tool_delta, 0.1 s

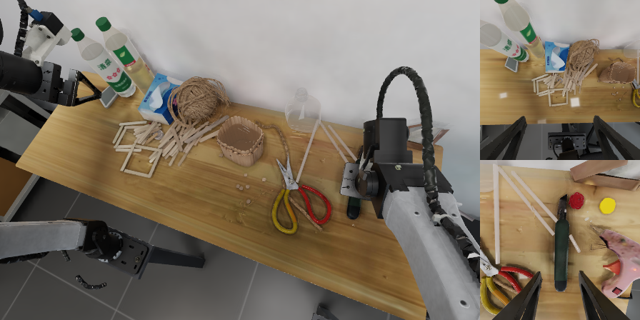R 170 581 190, 9 94 33, 96 1 -27, 54. L -395 359 346, 17 90 41, 93 -1 -36, 93. Camera 651, -16 90 41, 99 17 0

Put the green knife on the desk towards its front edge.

R497502513498499501499
